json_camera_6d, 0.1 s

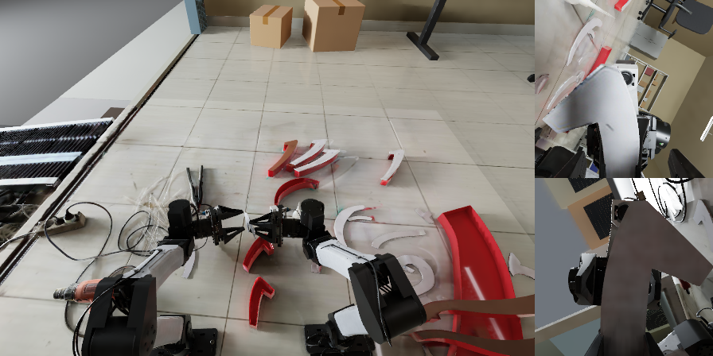R -43 149 739, -99 -2 11, 2 92 39, 28. L -87 136 761, 94 -14 31, -4 -94 -33, 59. Camera 854, 1 -67 -74
{"right": {"position": [-0.043, 0.149, 0.739], "rotation": [0.112, -0.390, 0.914, 0.021, 0.920, 0.390], "gripper": 0.028}, "left": {"position": [-0.087, 0.136, 0.761], "rotation": [-0.338, -0.299, 0.892, -0.037, -0.943, -0.330], "gripper": 0.059}}

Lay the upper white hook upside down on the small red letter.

{"right": {"position": [-0.036, 0.161, 0.739], "rotation": [0.184, -0.319, 0.930, 0.051, 0.948, 0.315], "gripper": 0.023}, "left": {"position": [-0.116, 0.149, 0.759], "rotation": [-0.416, -0.298, 0.859, 0.001, -0.945, -0.328], "gripper": 0.060}}
